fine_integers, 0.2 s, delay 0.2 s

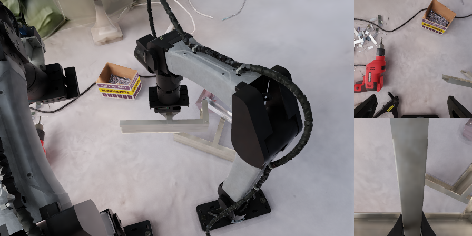R 270 -52 149, 5 1 -100, -17 -98 -2, 15. L 270 201 313, 47 -2 -88, -2 -100 1, 93. Camera -123 31 712, 55 -15 -82, -26 -96 0
27039,-5177,14867,-31164,2755,-830,1496,27002,20066,31266,30363,-280,7541,9320

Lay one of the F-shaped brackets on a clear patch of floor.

28167,-594,13385,-29646,8980,-871,0,26999,20065,31267,30363,-279,7541,9320
